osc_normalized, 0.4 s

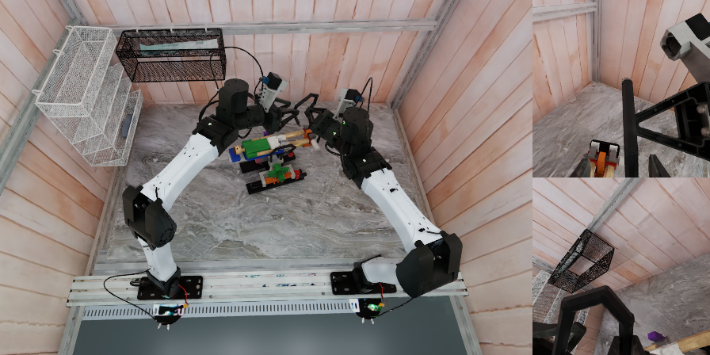R 410 -139 350, 87 46 -18, 17 -62 -77, 8. L 404 -80 367, 39 -89 -22, -90 -42 12, 40. Camera -148 -5 966, 49 0 -87, -2 -100 -1

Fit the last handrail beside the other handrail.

[0.000, 0.000, 0.000, 0.000, 0.005, 0.000, 1.00, 0.014, -0.037, -0.015, 0.003, -0.001, 0.002, 0.12]
